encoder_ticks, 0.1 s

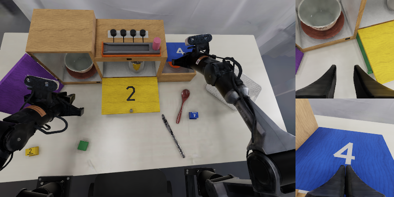R joints 9 103 -73 2 20 -1, 490 -230 182, 69 10 -71, 13 -99 0, 0. L joints -14 70 -47 -5 33 5, 318 205 208, 61 -18 -77, -28 -96 0, 21. Camera 150 -6 707, 29 -10 -95, -5 -99 9
2152,3221,1219,2073,2276,2034,0,1883,2839,1512,1994,2422,2106,21

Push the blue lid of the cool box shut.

2156,3229,1324,2101,2198,1998,1,1884,2841,1509,1992,2419,2110,21
